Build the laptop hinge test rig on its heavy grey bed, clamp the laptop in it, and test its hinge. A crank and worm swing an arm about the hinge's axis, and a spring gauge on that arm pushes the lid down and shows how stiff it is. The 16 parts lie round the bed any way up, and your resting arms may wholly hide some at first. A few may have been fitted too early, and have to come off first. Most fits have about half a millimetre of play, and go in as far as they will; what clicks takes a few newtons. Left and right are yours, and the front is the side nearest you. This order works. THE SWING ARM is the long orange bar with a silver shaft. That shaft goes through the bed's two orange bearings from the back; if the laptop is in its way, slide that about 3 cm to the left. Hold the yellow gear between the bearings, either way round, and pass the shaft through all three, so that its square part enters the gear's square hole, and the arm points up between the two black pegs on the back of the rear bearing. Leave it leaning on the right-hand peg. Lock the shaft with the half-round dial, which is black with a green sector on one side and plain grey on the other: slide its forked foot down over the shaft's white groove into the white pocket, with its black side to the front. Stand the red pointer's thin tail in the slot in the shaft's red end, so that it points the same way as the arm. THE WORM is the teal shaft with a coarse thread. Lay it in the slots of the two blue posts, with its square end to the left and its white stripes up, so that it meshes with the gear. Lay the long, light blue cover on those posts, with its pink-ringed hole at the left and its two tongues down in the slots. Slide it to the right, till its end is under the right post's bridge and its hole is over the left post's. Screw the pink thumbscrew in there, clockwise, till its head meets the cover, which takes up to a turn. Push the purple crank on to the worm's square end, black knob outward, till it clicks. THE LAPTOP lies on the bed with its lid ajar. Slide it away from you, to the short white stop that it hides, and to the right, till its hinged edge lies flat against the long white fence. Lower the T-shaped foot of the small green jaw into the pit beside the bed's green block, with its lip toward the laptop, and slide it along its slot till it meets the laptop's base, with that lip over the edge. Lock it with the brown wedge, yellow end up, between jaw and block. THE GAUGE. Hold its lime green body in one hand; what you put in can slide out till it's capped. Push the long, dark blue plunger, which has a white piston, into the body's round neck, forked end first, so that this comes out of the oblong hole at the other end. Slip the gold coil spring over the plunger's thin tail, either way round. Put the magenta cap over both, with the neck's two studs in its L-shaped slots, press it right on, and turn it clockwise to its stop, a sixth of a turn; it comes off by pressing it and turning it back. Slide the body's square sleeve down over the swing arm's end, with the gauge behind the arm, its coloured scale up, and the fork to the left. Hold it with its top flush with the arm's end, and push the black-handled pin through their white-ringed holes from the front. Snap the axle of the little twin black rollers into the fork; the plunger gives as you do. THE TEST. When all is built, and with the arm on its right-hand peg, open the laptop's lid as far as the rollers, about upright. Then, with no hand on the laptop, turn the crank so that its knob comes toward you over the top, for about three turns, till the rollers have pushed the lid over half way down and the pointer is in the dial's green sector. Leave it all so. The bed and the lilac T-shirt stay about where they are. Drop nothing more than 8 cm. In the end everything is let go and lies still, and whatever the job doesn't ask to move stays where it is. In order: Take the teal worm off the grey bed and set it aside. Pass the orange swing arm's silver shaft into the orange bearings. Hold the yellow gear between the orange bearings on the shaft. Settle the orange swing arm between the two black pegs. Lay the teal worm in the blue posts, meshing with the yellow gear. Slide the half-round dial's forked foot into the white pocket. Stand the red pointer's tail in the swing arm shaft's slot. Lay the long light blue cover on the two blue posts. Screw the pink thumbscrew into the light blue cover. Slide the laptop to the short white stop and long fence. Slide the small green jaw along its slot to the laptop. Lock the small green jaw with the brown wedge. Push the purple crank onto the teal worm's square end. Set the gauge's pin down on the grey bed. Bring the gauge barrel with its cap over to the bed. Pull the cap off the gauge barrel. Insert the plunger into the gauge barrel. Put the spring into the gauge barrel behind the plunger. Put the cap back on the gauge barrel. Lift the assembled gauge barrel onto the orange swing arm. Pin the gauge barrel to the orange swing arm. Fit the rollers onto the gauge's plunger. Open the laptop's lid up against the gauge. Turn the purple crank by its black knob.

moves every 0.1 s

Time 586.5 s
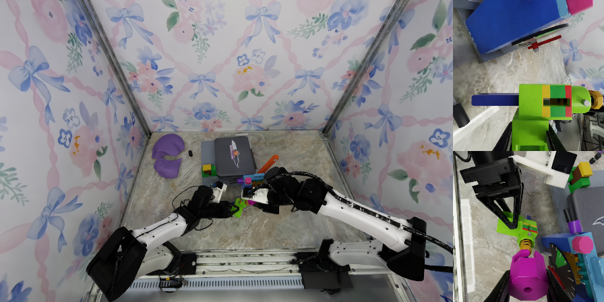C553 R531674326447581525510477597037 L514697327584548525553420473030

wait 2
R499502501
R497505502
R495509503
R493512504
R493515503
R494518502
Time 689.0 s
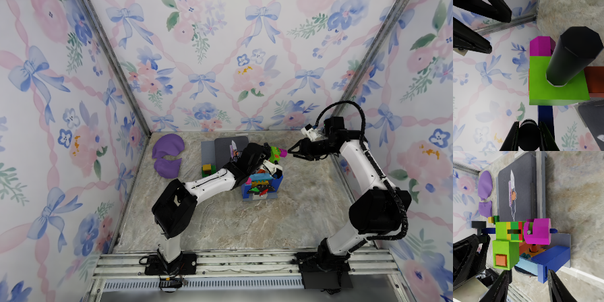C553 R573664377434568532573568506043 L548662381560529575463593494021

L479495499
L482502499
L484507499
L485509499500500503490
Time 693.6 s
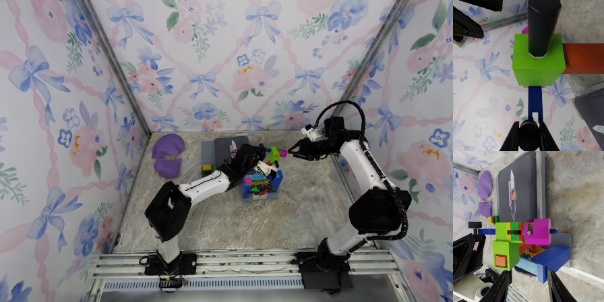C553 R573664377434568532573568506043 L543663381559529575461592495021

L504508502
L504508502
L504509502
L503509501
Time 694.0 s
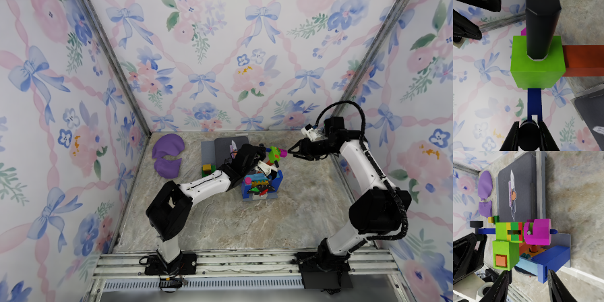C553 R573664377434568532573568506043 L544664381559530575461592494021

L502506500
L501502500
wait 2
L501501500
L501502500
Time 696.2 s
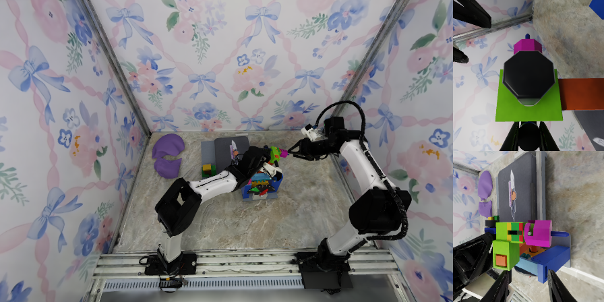C553 R573664377434568532573568506043 L550667382559530575461592494021

L508509491497505501490
L508509491497505502490
L508510491497505502490
L508509491498505502490
L507509492498505501490
L506508492498504501490
L506508493498504501490
L505508493498504501490
L505508493498504501490
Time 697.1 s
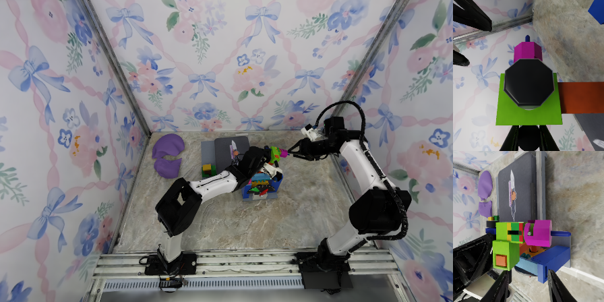C553 R573664377434568532573568506043 L550668382560530574461592494021

L505508494498503501490
L504507494498503501490
L504507494498503502490
L503507494498503502490
L499505497499502501490
L496503498
L495502499499501501490
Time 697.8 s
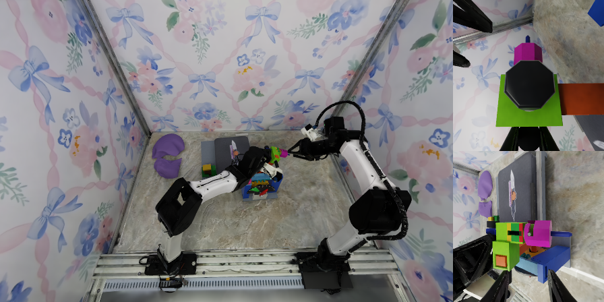C553 R573664377434568532573568506043 L551668381560530574461592494021

L492500499
L489497500500499500490
L486495501
L483493502501498500490
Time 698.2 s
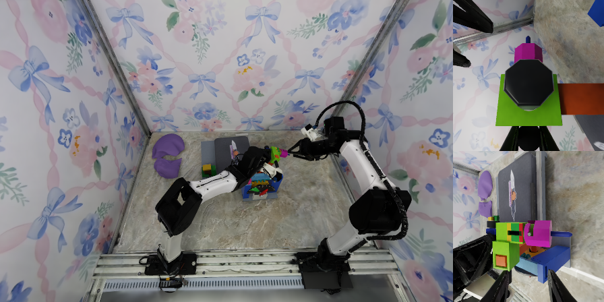C553 R573664377434568532573568506043 L551668381561530573462592495021

L483493502
L483493502501497501490
L484493502501497501490
L484493502501496501490
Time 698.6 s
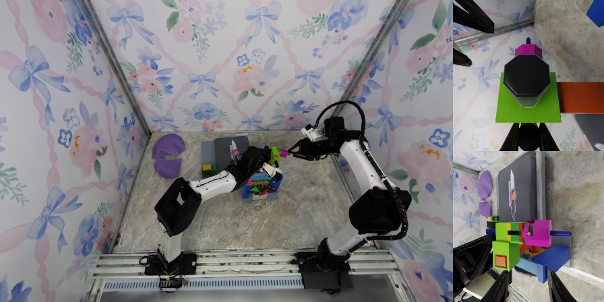C553 R573664377434568532573568506043 L550668381562529573462592495021

L484493502501496501490
L484493502501496501490
L486494503501497502490
L490495503501497502490
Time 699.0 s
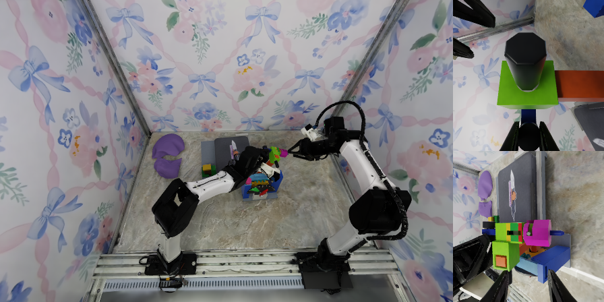C553 R573664377434568532573568506043 L548667381561529573462592495021

L493496503501497501490
L495497503
L496497503
L496498503
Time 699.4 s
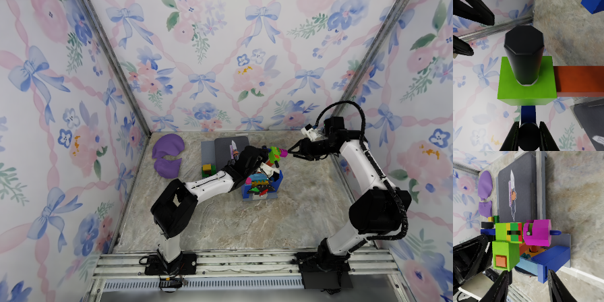C553 R573664377434568532573568506043 L547666381561530573461592495021

L497498503
L497498503
L498498503
L498498503
L498498503
L498498503
L498498503
L499498502
L499498502
L499498502
L499498502
L500498501
L500498501
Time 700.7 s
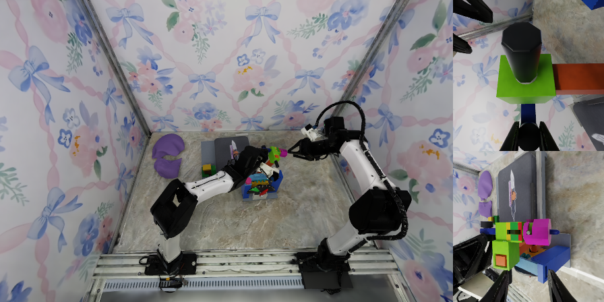C553 R573664377434568532573568506043 L547666381560530574461592495021

L500498501500500500514
L500498501500500500514
L500498501500500500511
L501497501
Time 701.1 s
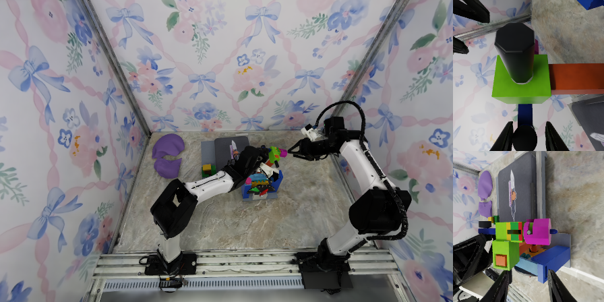C553 R573664377434568532573568506043 L547667381560531574460592494034

L501496501
L501496501
L501496501
L501496501
L501496501
L501496501
L501496501
L501496501
L501497501
L501498500
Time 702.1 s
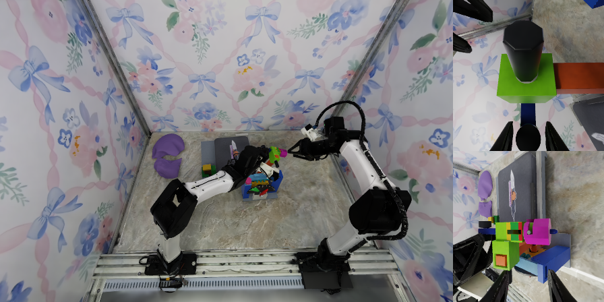C553 R573664377434568532573568506043 L547666381560530574461592494034

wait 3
L498499496
L496498491
L488495484499500498500
L481493477497500496500
L470491476489496486500
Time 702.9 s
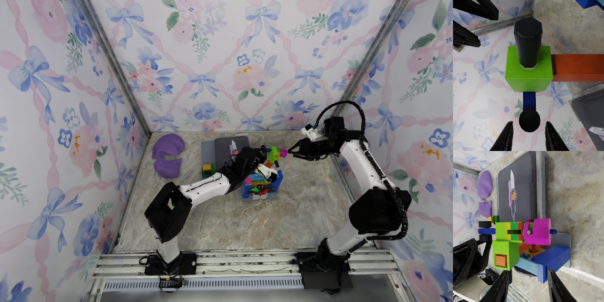C553 R573664377434568532573568506043 L543664377560529575463593494034

L464490480481491476500
L458493485473487467500
L457496490468485461500
L456505492465484458500
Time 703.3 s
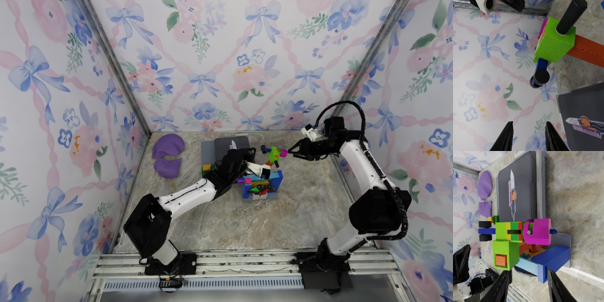C553 R573664377434568532573568506043 L530657373558525578495596473034

L457513491464485456500
L459527490464486454466
L460535491466486452466
L462546492470486452486
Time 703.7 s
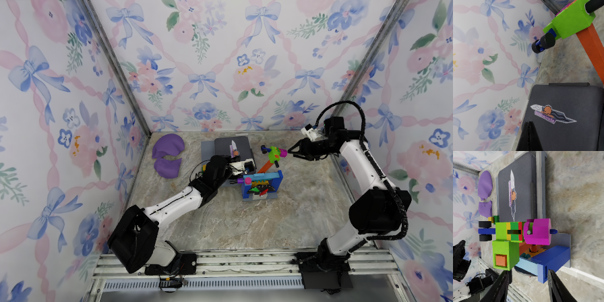C553 R573664377434568532573568506043 L515665371553526580540576449000

L463551493473486452500
L469550494478487457500
L474544496482489461500
L482537498487491467500
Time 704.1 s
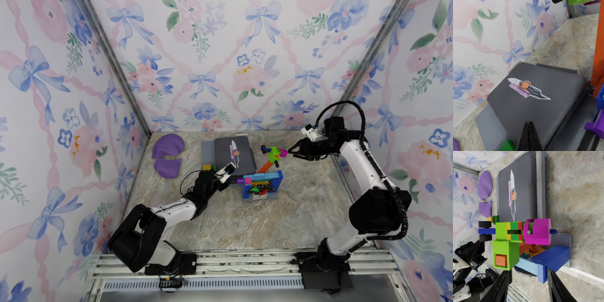C553 R573664377434568532573568506043 L503683369549525584572543445000

L485536497489493472500
L488530496491495477500
L489524496493496480500
L490520496495497483500
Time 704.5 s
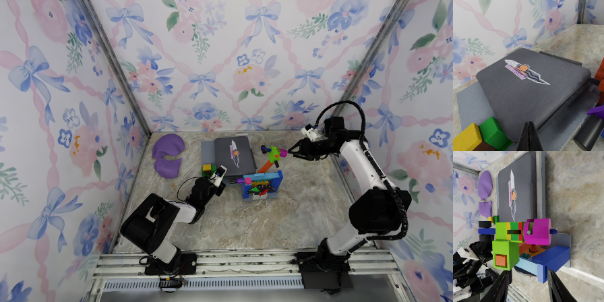C553 R573664377434568532573568506043 L498693368547524585583521448000

L491519496495497485500
L493519495495498488500
L493518495496498489500
L493519495496498490500
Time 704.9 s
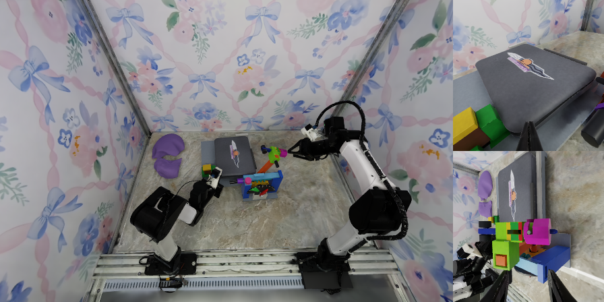C553 R573664377434568532573568506043 L496698369546521586587510452000

L493521495495499492500
L494520495496499493500
L496518496496499494500
L498519496496500495500
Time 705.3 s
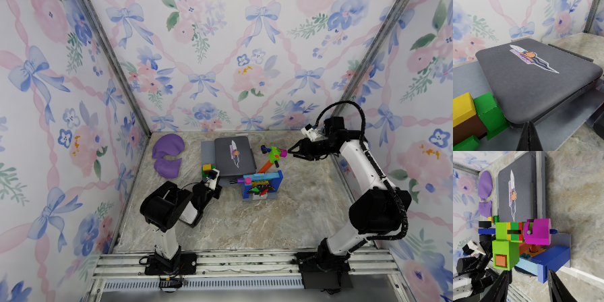C553 R573664377434568532573568506043 L494702369545521587589503454000

L499518498497500497500
L500516499498501498500
L501514500
L503510501
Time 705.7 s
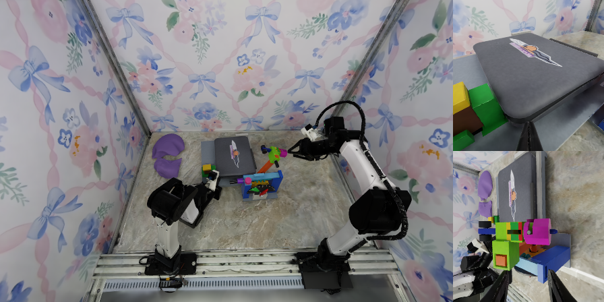C553 R573664377434568532573568506043 L494706370545522587589501454000

L504509500
L503509498
L502510497
L501510496497502500500
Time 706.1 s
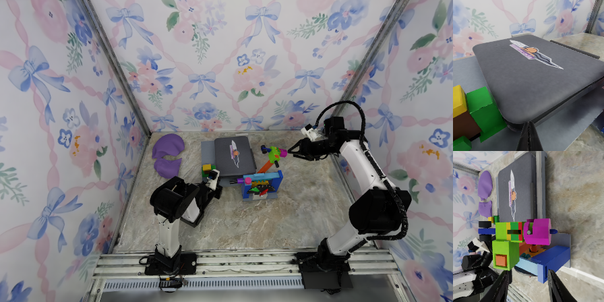C553 R573664377434568532573568506043 L495706371545520587589501454000

L500509496497502500500
L501510495497502500500
L501510494497502501500
L501510494497502501500
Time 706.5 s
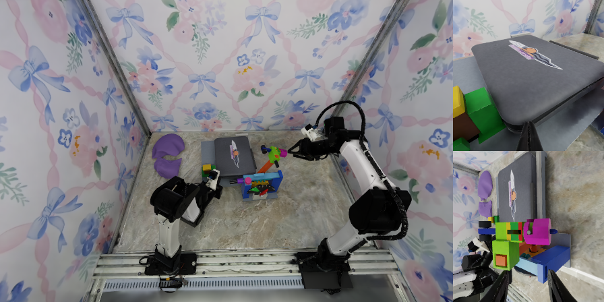C553 R573664377434568532573568506043 L495706371545520587589500454000

L500510495497501501500
L500509495
L499507496
L499503497
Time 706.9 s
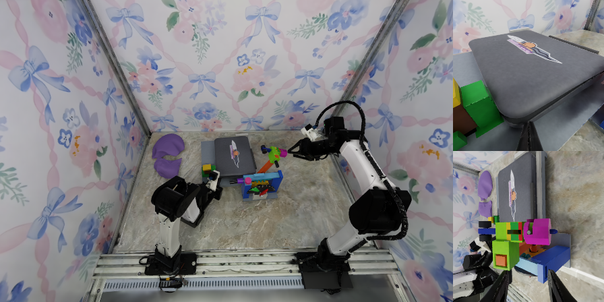C553 R573664377434568532573568506043 L495708370546523586588500453000

hold
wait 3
L497501501
L494502502
L495503502
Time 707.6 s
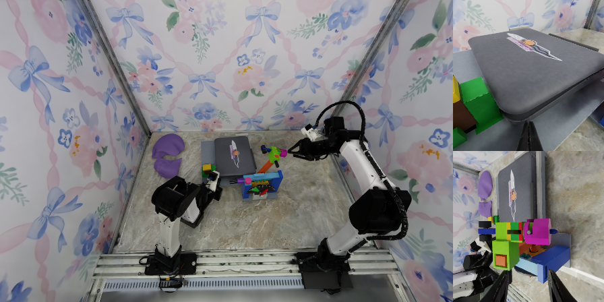C553 R573664377434568532573568506043 L495709370546523586588499453000

L497503504
L501501505
L504499506
L507496508
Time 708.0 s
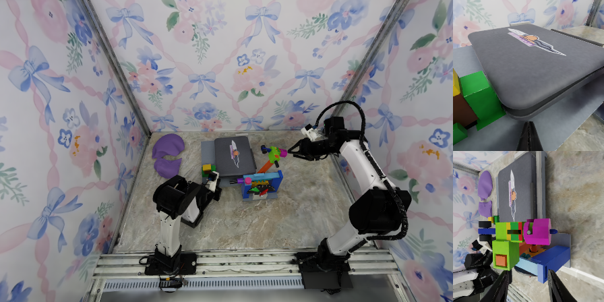C553 R573664377434568532573568506043 L494711370546525586588499453000

L507495510
L506496510
L505499510
L504501509
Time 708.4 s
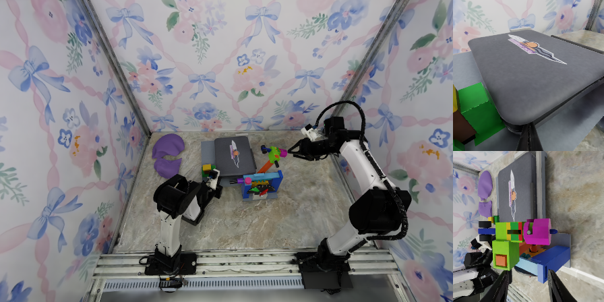C553 R573664377434568532573568506043 L495709373546522586588499453000

L505500509
L506499511
L507498513
L500500500
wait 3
L501499501
L501497501
L502496503
L503495504
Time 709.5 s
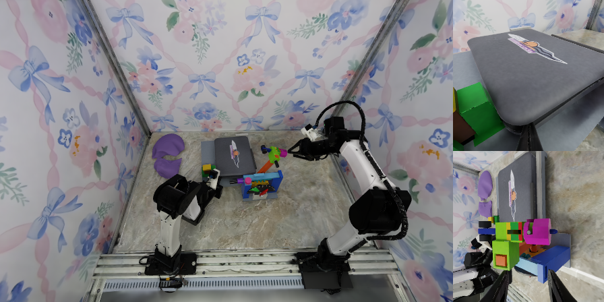C553 R573664377434568532573568506043 L495710373546523586588499453000

L504494506
L505493508
L506492511
L507491513
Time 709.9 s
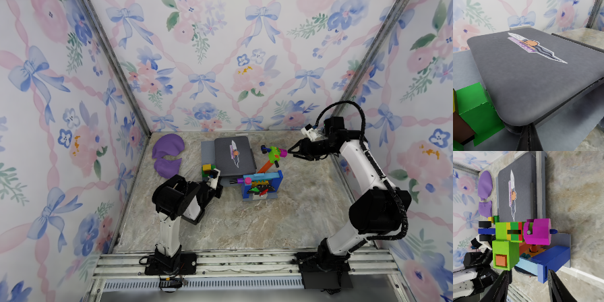C553 R573664377434568532573568506043 L495710373545524586588499453000

L507491514
L509490516
L500500500500500500500
hold
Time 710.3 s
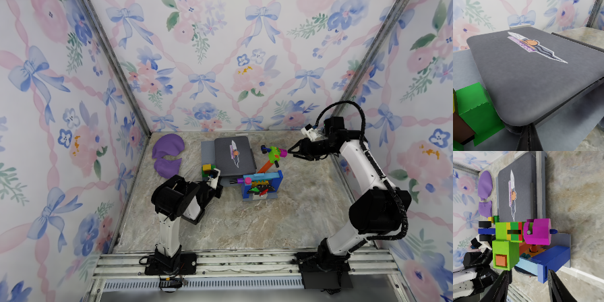C553 R573664377434568532573568506043 L496710373545525586588499453000

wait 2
L499497501
L497495502502499500500
L497492502
L497490502
L498488502
L499486502
L500486504
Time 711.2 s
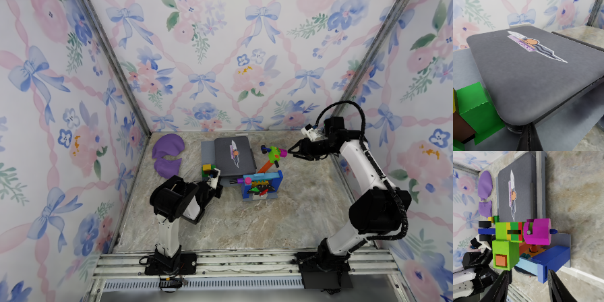C553 R573664377434568532573568506043 L495709373545526585588499453000

L501485506503500499500
L501485506503499498500
L501485506504500498500
L501485506504500498500
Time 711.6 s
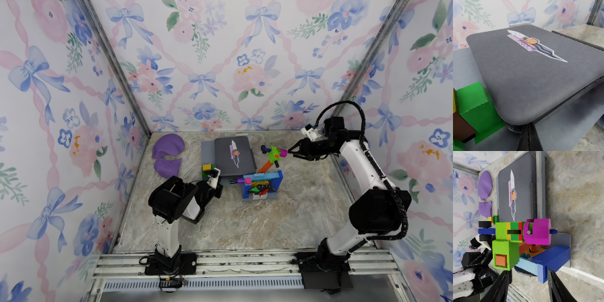C553 R573664377434568532573568506043 L495709372545527585588499453000

L501485506504499498500
L502485506504500498500
L502485506504500498500
L501486506504499498500
L502486505505500498500
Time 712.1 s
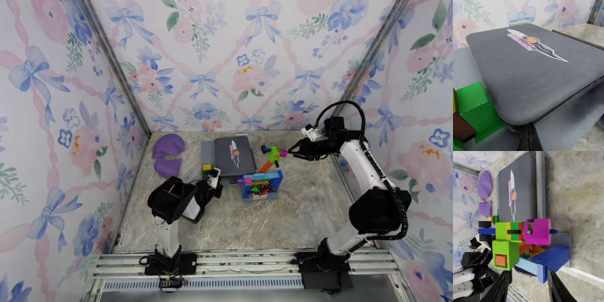C553 R573664377434568532573568506043 L495709372545528585588499453000

L502486505505500498500
L502486506505500498500
L502486505505500498500
L502487505505500498500
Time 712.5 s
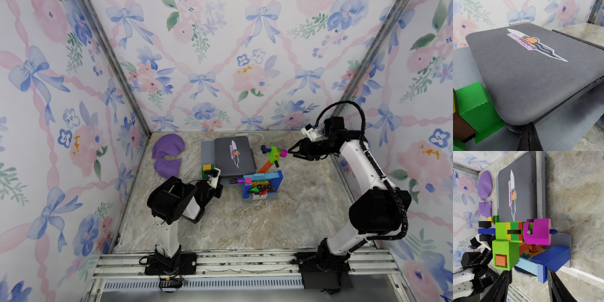C553 R573664377434568532573568506043 L495709372545528585588499453000

L502484506505500498500
L503481506505500498500
L503480506505500498500
L503477507505500497500
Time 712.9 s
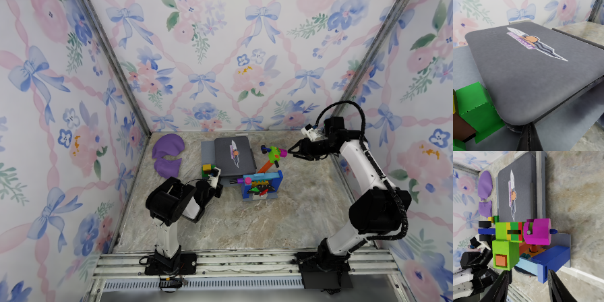C553 R573664377434568532573568506043 L495709372545530584588499453000

L503475507506500497500
L504473507507500497500
L503472507507500497500
L503471507507500497500
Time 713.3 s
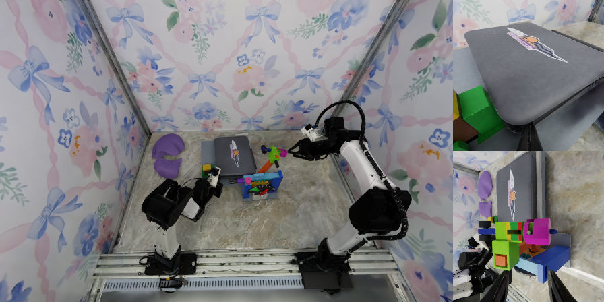C553 R573664377434568532573568506043 L495707372545531584588499453000

L503471507507500496500
L503474508507500496500
L503475508507500497500
L503474508507500497500
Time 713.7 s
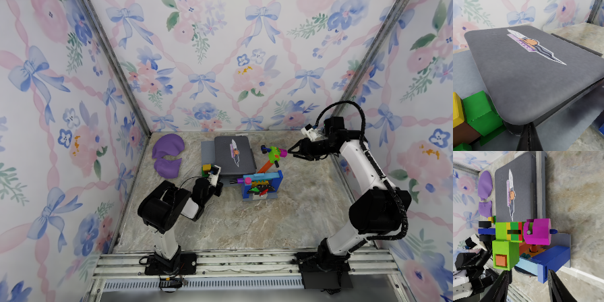C553 R573664377434568532573568506043 L495705372545531584588499453000

L503471508507500497500
L503469508508500496500
L503469508508500496500
L503470508508499496500
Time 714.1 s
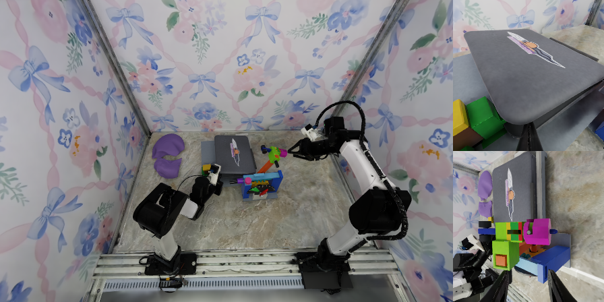C553 R573664377434568532573568506043 L496702372545531584588499453000

L503473508507499497500
L502476508507499497500
L502478507507499497500
L502480507507499497500
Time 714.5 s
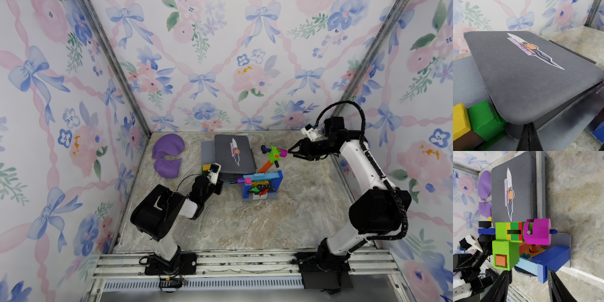C553 R573664377434568532573568506043 L496701372545531584588499453000

L502480507507499497500
L502480507507499497500
L502480507507499497500
L502482507506499497500
L502484507506499497500
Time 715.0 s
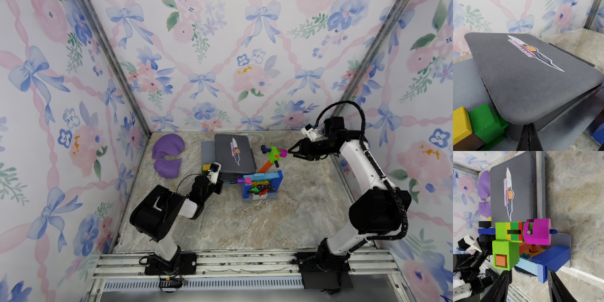C553 R573664377434568532573568506043 L496699373546530584588499453000

L502485506506499497500
L501487504506499497500
L499489503506499497500
L498491501506499497500
L497493499506499497500
L497495498505499498500
